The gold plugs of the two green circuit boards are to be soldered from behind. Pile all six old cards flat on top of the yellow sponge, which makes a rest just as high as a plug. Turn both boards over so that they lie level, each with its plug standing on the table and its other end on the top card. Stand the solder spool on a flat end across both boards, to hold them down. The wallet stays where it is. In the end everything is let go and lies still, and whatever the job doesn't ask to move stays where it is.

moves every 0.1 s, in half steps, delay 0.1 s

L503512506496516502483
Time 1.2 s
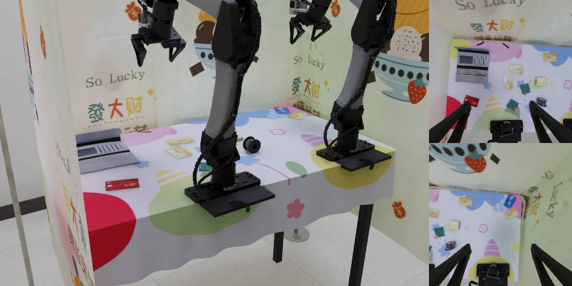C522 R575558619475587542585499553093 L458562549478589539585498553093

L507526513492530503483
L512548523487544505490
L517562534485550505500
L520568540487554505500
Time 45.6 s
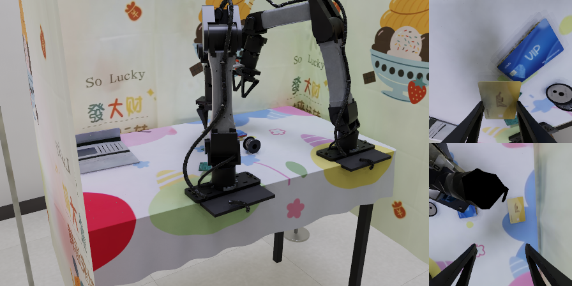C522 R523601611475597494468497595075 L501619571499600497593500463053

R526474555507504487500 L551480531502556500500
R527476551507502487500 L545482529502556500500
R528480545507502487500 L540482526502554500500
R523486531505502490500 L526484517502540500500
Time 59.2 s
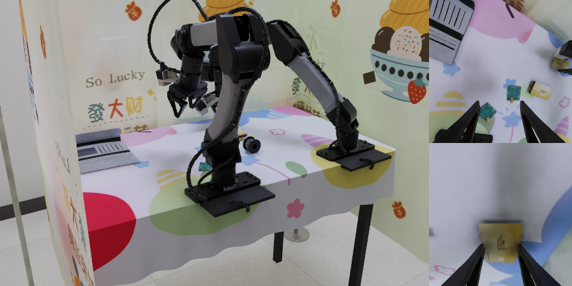C522 R511630613506600497450506587052 L478599551483593533561484578064

R501426448505506513500
R499438450507508513500
R502450444505508513500
R512452427503508510500
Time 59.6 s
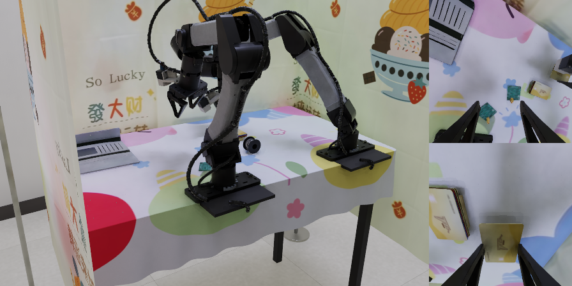C522 R513624602506600498450505586052 L478599551483593533561484578064

R500448446505506513500
R493448449507506515500
R495456455505508515500
R503464452503508512500
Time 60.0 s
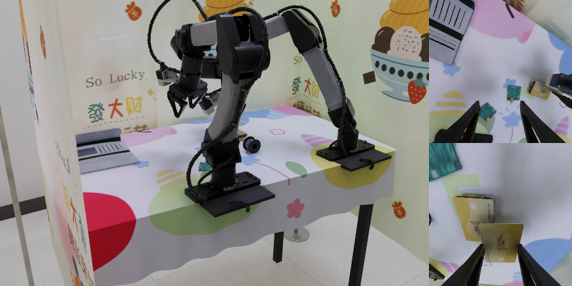C522 R516622591507600498450505586052 L478599551483593533561484578064

R498462458503506512500
R493462471505506515500
R490466479505506515500
R492472483503508514500
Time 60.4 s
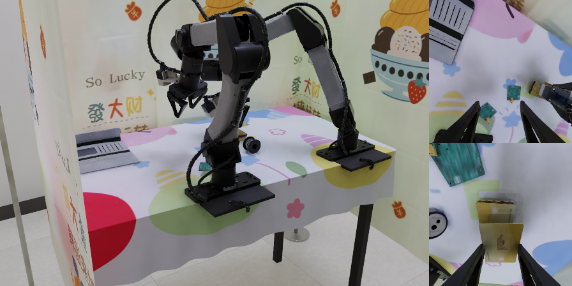C522 R518621584507600498450505587052 L478599551483593533561484578064

R492474483503506514500
R490474485503506514500
R487470489503504514500
R484472496503504514500
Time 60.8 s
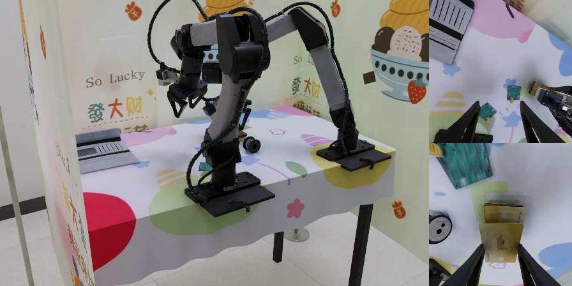C522 R519623581507600498451505587052 L478599551483593533561484578064

R486476501503504514500
R488482501503504512500
R488478501503504512500
R486472503503504512500
